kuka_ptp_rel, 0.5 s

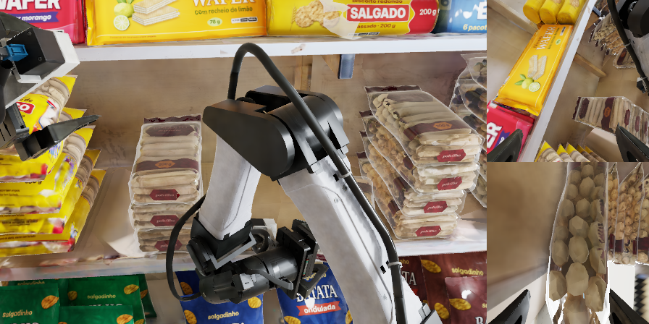R joints 39 131 57 -61 77 45, 289 -206 22, 49 -86 -17, 10 -13 99, 71. L joints 9 37 51 -27 53 66, 223 132 361, 72 -68 -13, -47 -33 -82, 91. Camera -249 -23 534, 85 -7 -52, -8 -100 0

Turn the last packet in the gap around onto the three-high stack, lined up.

R: PTP_REL {A1 0.07, A2 0.29, A3 0.26, A4 -0.90, A5 0.09, A6 0.88}
R: GRIP(42.9)
L: GRIP(91.8)
